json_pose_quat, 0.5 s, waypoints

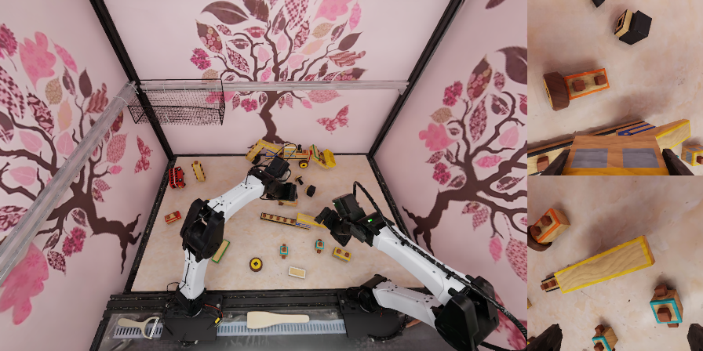R 237 -186 128, 41 23 -88, -55 -71 -44, 90. L 369 -49 146, 24 -50 -83, -34 -85 41, 63. Camera -123 63 887, 63 -1 -77, -2 -100 0
{"right": {"position": [0.237, -0.186, 0.128], "rotation": [0.185, -0.911, 0.332, -0.160], "gripper": 0.090}, "left": {"position": [0.369, -0.049, 0.146], "rotation": [0.238, 0.948, -0.137, 0.161], "gripper": 0.063}}

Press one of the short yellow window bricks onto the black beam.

{"right": {"position": [0.172, -0.234, 0.085], "rotation": [0.021, -0.953, 0.272, -0.129], "gripper": 0.091}, "left": {"position": [0.350, -0.035, 0.110], "rotation": [0.107, 0.985, -0.119, 0.068], "gripper": 0.049}}
